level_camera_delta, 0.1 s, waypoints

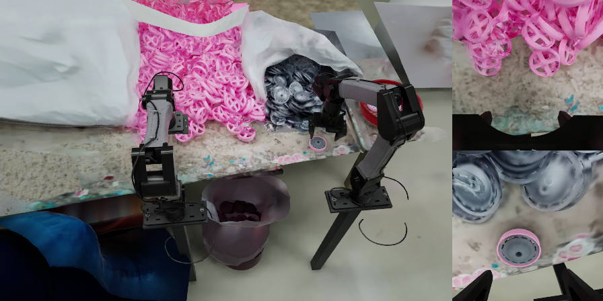R 358 1008 789, 2 100 -4, 99 -2 -15, 84. L -187 925 745, -4 94 33, 100 1 9, 84. Camera 1064, 0 81 58, 100 0 0

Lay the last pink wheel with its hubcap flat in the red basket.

R492507503502501502501 L500500500500500500501
